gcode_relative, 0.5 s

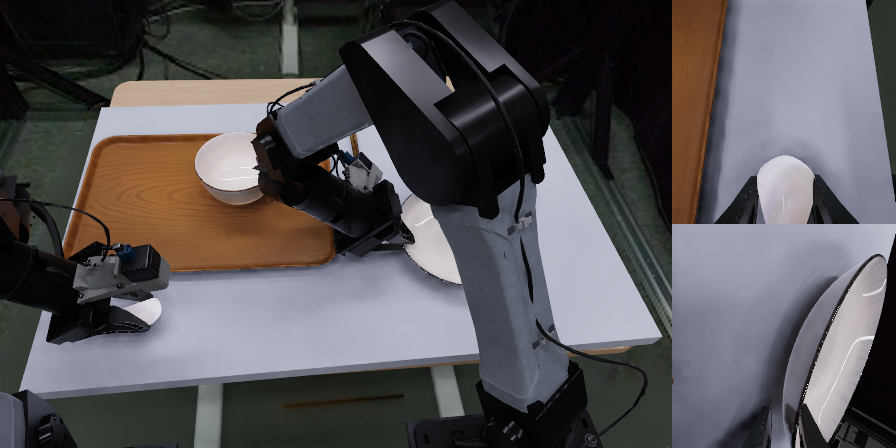R 279 -164 19, -1 -74 -67, 1 -67 74, 20. L 193 180 23, 4 -60 -80, -100 -2 -4, 38. Camera -84 -5 564, 59 -10 -80, -10 -99 5

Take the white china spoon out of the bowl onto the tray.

T1 G91 G1 X0.3 Y0.2 Z0.0 A0.0 B0.1 C0.0 S19.1
T2 G91 G1 X0.0 Y0.0 Z0.0 A0.0 B0.0 C0.0 S27.3
